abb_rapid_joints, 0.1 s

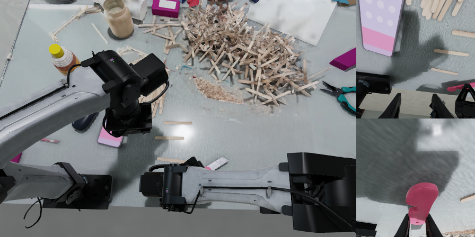R joints 88 110 67 -64 12 -36, 43 -48 27, 20 -28 -94, 81 58 0, 23. L joints -45 87 66 -77 7 -52, 143 136 129, -18 1 -98, 11 -99 -3, 45. Camera 4 20 717, 29 1 -96, 2 -100 0
T_ROB_R: MoveAbsJ [88.5,109.8,67.4,-64.2,12.4,-35.8], vmax, fine, tool0;
T_ROB_R: g_MoveTo 22.8;
T_ROB_L: MoveAbsJ [-45.4,86.8,66.5,-77.2,7.1,-51.8], vmax, fine, tool0;
T_ROB_L: g_MoveTo 45.1;

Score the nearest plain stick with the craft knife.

T_ROB_R: MoveAbsJ [88.7,111.1,65.7,-61.0,12.4,-35.4], vmax, fine, tool0;
T_ROB_R: g_MoveTo 0.3;
T_ROB_L: g_MoveTo 45.7;
